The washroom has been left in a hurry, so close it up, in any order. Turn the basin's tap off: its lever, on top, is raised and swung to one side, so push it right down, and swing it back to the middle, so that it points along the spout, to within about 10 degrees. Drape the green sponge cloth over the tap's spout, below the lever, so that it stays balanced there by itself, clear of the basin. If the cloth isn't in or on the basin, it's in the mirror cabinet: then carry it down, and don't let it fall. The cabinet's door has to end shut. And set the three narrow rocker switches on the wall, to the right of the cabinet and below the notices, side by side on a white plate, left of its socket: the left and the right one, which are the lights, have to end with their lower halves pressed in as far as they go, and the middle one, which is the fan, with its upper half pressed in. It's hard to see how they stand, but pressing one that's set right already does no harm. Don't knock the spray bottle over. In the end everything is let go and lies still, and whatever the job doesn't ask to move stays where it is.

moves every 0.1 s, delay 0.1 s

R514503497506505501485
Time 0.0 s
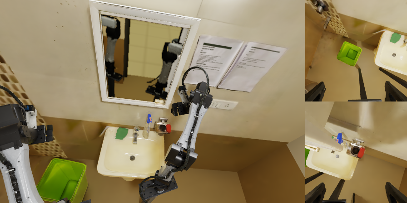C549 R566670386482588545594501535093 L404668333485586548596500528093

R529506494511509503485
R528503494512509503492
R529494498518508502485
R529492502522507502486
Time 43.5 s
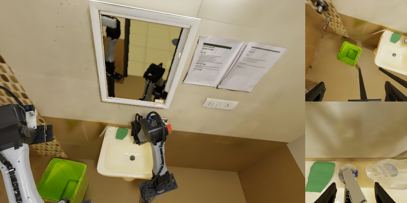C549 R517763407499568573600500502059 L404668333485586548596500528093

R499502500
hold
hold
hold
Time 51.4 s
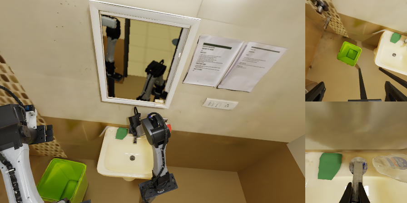C549 R511762405495581559600505503012 L404668333485586548596500528093

R505523485492500496500
R505523485492500496500
R505520486493500497500
R505515487494500497500
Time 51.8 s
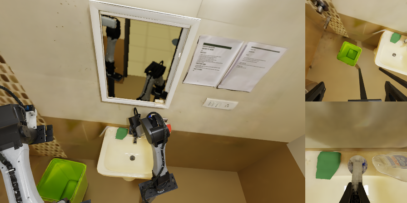C549 R512764404495582557600504503012 L404668333485586548596500528093

R505510489495500497500
R505508490496501498500
R504506492496501498500
R504505493497500498500
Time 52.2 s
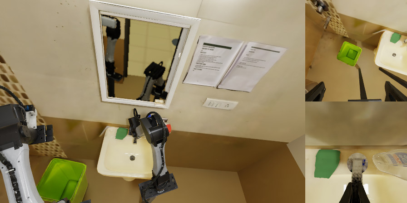C549 R512766404496583556600504502012 L404668333485586548596500528093

R504505493497500498500
R504505493497500498500
R504505493497500498500
R504505493497500498500
R504505493497500498500
R504505493497500498500
R504505493497500498500
R504505494497500498500
R503505494497500498500
R503505494497500498500
R504505494497500498500
R504505494497500498500
R503505494497500499500
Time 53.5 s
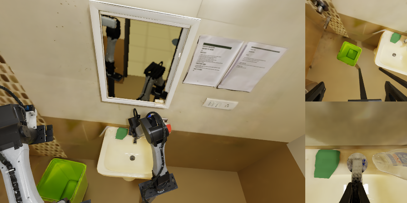C549 R512766403496583556600503502012 L404668333485586548596500528093

R503505494497500499500
R503504494497500499500
R503504495497500499500
R503504495497500499500
R502492490497500499500
R501479486497500498500
R490477484498498499500
R477478487
R458487498504495503511
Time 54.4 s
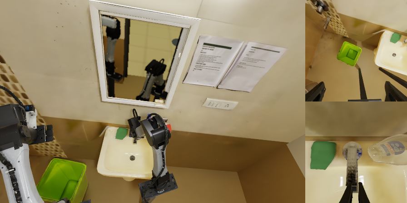C549 R514765394501588547600497503012 L404668333485586548596500528093

R443482521514496508511
R440479537519498512506
R449473545521500514505
R458467550522502515505
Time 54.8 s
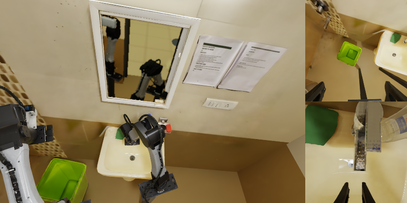C549 R508771383506593537599490511023 L404668333485586548596500528093

R464464551522502515500
R452472550522500515500
R452472549521500515500
R453471548521500516500
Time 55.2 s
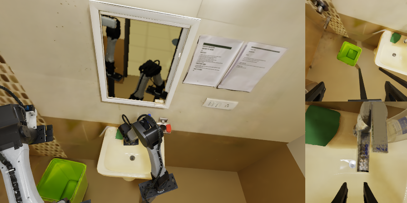C549 R506772383507593537599489511026 L404668333485586548596500528093

R458466549521501517500
R461464551522501517500
R461464550522501517500
R461464551522501517500
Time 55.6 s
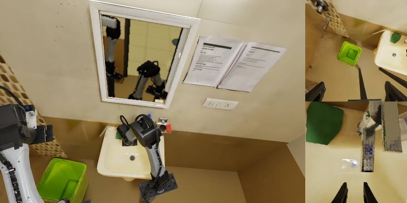C549 R505773383506592537599489511026 L404668333485586548596500528093

R451474546521499516500
R453480538518498513500
R453498529514497510500
R457515521511496506500
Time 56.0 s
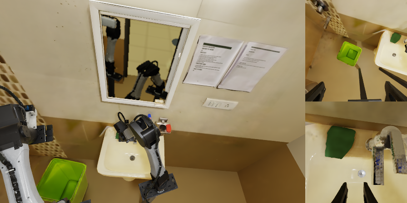C549 R496769391500588547599494512026 L404668333485586548596500528093

R467515518509497506500
R469514519509497506500
R469508522511498507500
R466509525511497507500
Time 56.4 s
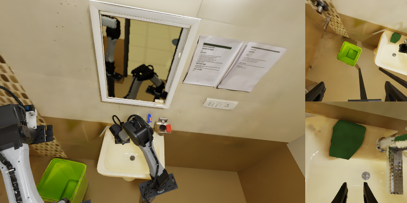C549 R490778391501589546598491515026 L404668333485586548596500528093

R470505521510497507500
R474503519510498507505
R475501520510498507505
R475502520510498507500
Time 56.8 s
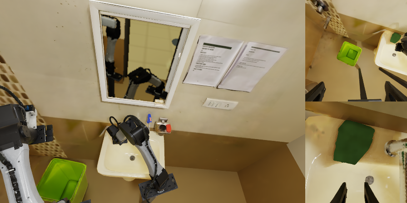C549 R486783393501588547598490517030 L404668333485586548596500528093

R475502518509497507500
R477500517509497507500
R477499517509498507500
R477499517509498507500
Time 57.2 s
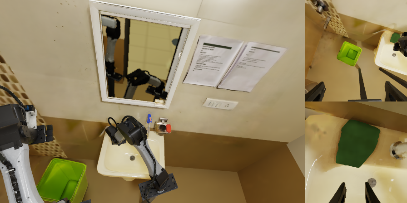C549 R484786394501588548598489518031 L404668333485586548596500528093

R477500517509497507500
R479498516509498507500
R481496516508498507500
R481494516509498507500
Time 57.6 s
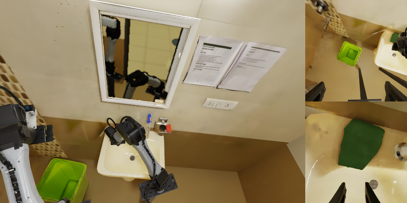C549 R483788394501588548598489519031 L404668333485586548596500528093

R482493516508498507500
R483494515508498507500
R483494514508498507500
R484494513508499507500
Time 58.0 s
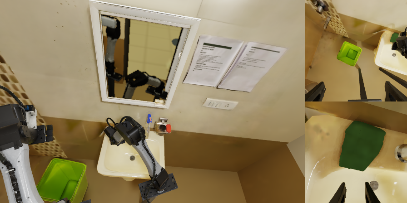C549 R482788395500587549598489519031 L404668333485586548596500528093

R485493512507499506500
R488493511506499506500
R491494509504500505500
R495496506503500503500
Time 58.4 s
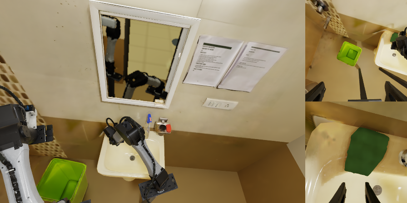C549 R479787397497585553598492520031 L404668333485586548596500528093

R498498503
hold
hold
hold
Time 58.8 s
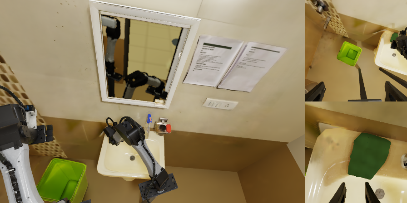C549 R478786398494583555598493520031 L404668333485586548596500528093

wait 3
R498508508
R496516515
R496516513
R500516512
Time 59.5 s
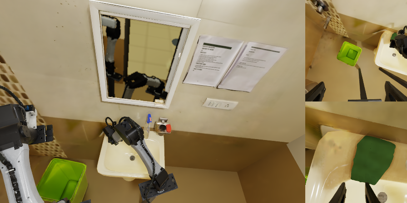C549 R475789401494583556598494520031 L404668333485586548596500528093

R501514511
R500511510
R501511507
R503511504
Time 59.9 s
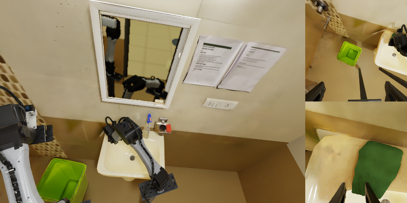C549 R475792405494583556598493520031 L404668333485586548596500528093

R502509503
R503509503
R502509503
R501508504
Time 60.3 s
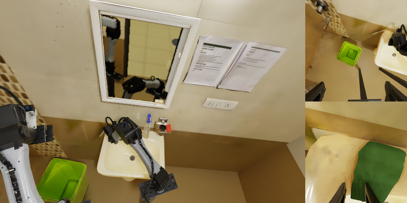C549 R475794406495583556598492520031 L404668333485586548596500528093

R501509505
R502509505
R502509504
R502508502
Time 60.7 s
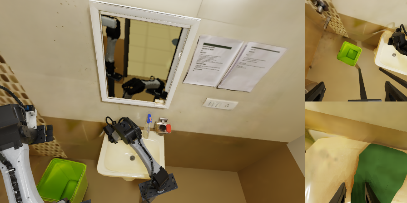C549 R475796408495583556598492520031 L404668333485586548596500528093

R502507499
R503507498
R503507498
R503507498497500501500
R503507498497500501500
R503507498
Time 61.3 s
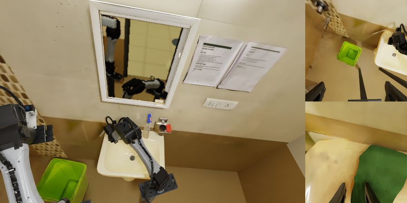C549 R474796408495582556598492520031 L404668333485586548596500528093

R503507497
R503506497
R503506497
R503505497
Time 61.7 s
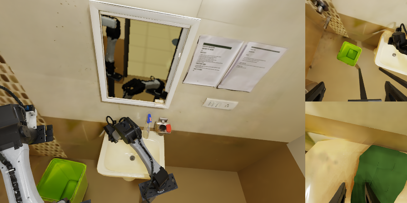C549 R474797409494583556598494520031 L404668333485586548596500528093

R503505497
R503504497
R503504497
R503504497
R503503497
R503503497
R503503497
R503503497
R503503497
R503503497
R503502497
R503502497
R503502497
R503502497
R503497496
R503491497
R505491497
R507491497
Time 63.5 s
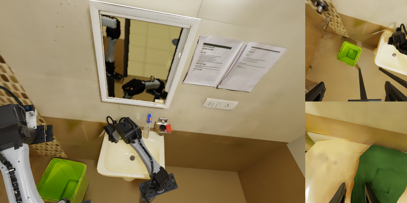C549 R475797409493583556598494520031 L404668333485586548596500528093

R506494498
R505498498
R504497498
R504500498
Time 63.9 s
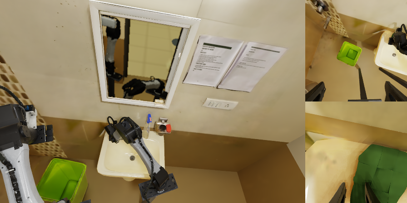C549 R475797409492583556598495520031 L404668333485586548596500528093

R504503499
R504503499
R504506499
R504509499
R504509500
R504508499
R505509498
R505509498
R505509498
R505509498
R505509498
R505509498
R505509498
R505509497
R505508498
R505509497
R505509497
R505509497
R505509497499500498468
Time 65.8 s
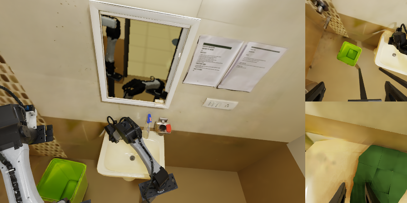C549 R475797409493583556598495520031 L404668333485586548596500528093

R505509497499500498468
R502510495498499500486
R503509495497499499491
R503510494497499499491
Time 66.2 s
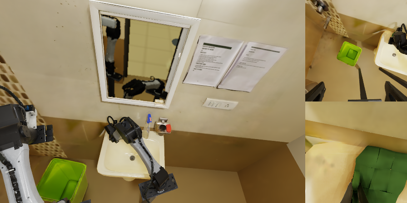C549 R476797410494582557598494519009 L404668333485586548596500528093

R503510494497499499491
R503509495
R503509494
R503509495
R503509495
R503509494
R503509495
R503509495
R503509495
R503509494
R503509495
R503509495
R503509494
R503509495
R502501493
R503492491
R504483485497500498491
R504474480496500497491
R504465471495502495491
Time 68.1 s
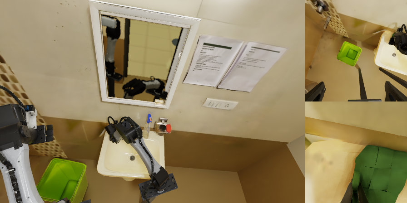C549 R477796408495583556598493519009 L404668333485586548596500528093

R499456469497503495491
R493446468500504496491
R486436473504504498491
R484430481508506499491
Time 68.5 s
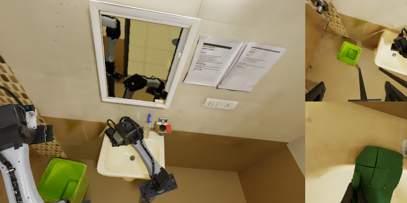C549 R486794391507591542597484519009 L404668333485586548596500528093

R488430486509507500491
R496435487509507499491
R503441486508507498491
R509445487508507498491
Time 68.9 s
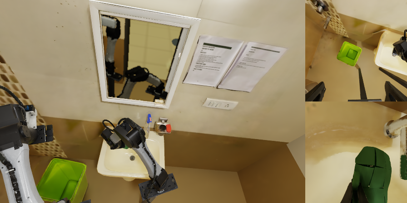C549 R488782381515591538596478515009 L404668333485586548596500528093

R511448489508506498491
R515451492509505498491
R518453495509505498491
R519457497509504499491
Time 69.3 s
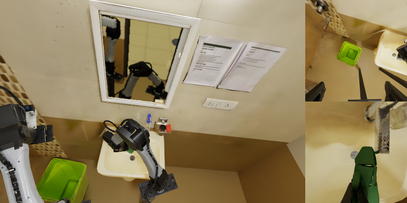C549 R497775372524591533595471510009 L404668333485586548596500528093

R516460501509503499491
R510463505510502500491
R500468512511502503491
R498470514512502503491
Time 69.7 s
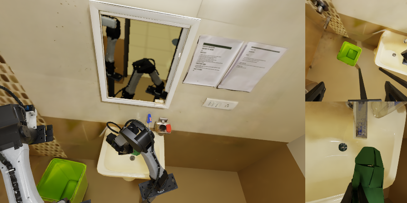C549 R507770366531591529593465508009 L404668333485586548596500528093

R497471514512501504491
R497470514512501504491
R496470515512501504491
R493471517512500504491
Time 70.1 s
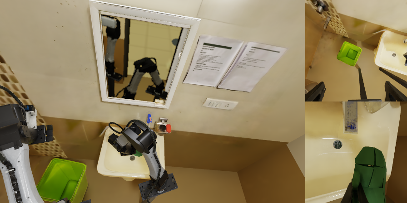C549 R511769363534590527593463507009 L404668333485586548596500528093

R493473516512500504491
R494474515512500504491
R495473516512500503491
R492474517512500504491
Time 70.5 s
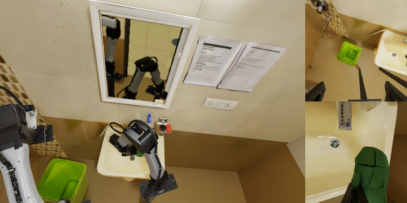C549 R513767362535590526592462506009 L404668333485586548596500528093

R489475519513500505491
R487476519513499505491
R487476520513499505491
R486476520513499505491
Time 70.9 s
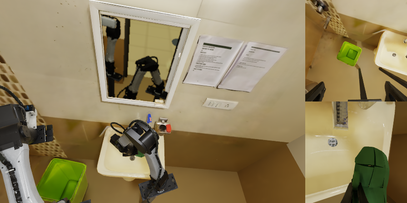C549 R514767362536590525592461506009 L404668333485586548596500528093

R485476520513499505491
R486479518512499505491
R488485514509499504491
R491492510506500503491
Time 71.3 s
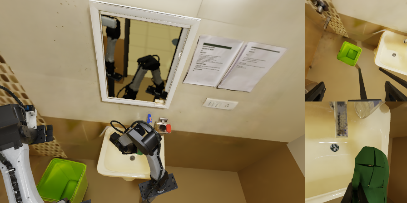C549 R513763365534588532593463503009 L404668333485586548596500528093

R493496505503500502491
R494498503
R495499502
R496500501
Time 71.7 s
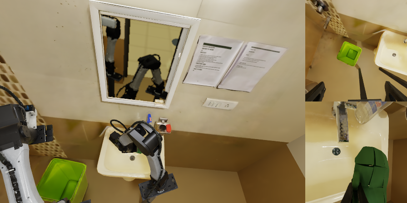C549 R512761367533587535593464501009 L404668333485586548596500528093

R498500500
hold
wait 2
R497507512500495501491
R494513524501491502491
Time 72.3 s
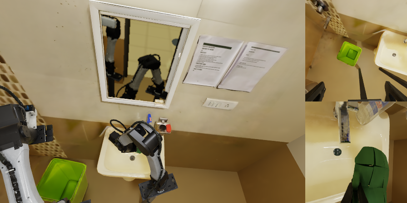C549 R511761367533587536593464502009 L404668333485586548596500528093

R493520534501487502491
R494526539501485502491
R494529536500485501491
R492527532500485501491
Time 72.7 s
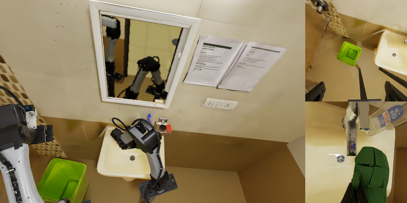C549 R509765377527587541594467510009 L404668333485586548596500528093

R491521523499488502491
R490520519499490502491
R492520515498492501491
R494521511498494501491
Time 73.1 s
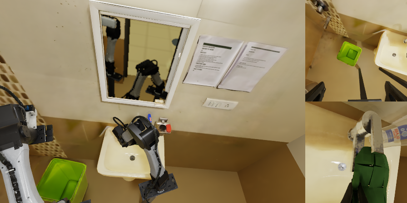C549 R507769385521586546593467519009 L404668333485586548596500528093

R496521507497496501491
R497521504497497501491
R497520504497498501491
R499518503497499501491
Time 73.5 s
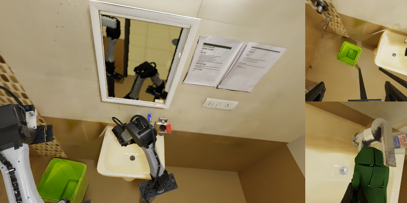C549 R504772388519586547592468522009 L404668333485586548596500528093

R499518502497499500491
R499518501497499500491
R499520501497499500491
R499519500497499500491
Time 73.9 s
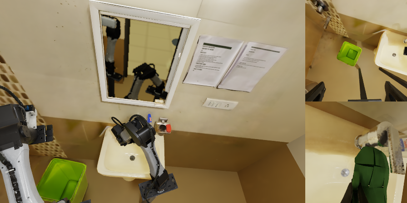C549 R503774389519586547592468522009 L404668333485586548596500528093

R500517499497499500491
R501515498497499500491
R502514497497499500491
R503514497497499500491
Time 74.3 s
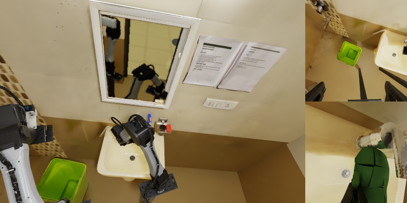C549 R502775390519586547592468522009 L404668333485586548596500528093

R503514497497499500491
R503514497496499500491
R502511497497499500491
R502506499
R500502501
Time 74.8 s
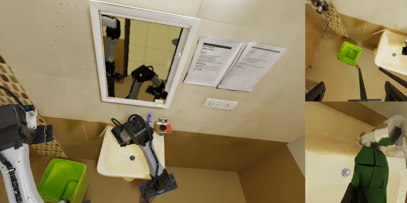C549 R503778389519587545592468523009 L404668333485586548596500528093

hold
hold
hold
hold
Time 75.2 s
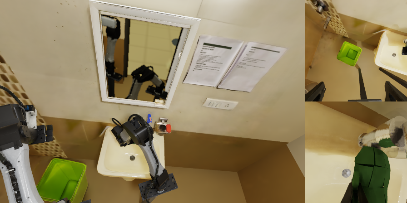C549 R503778389518587545592469524009 L404668333485586548596500528093

R501502499
R500503499
R500504499
R499504500
R499502501500500500514
R498501501
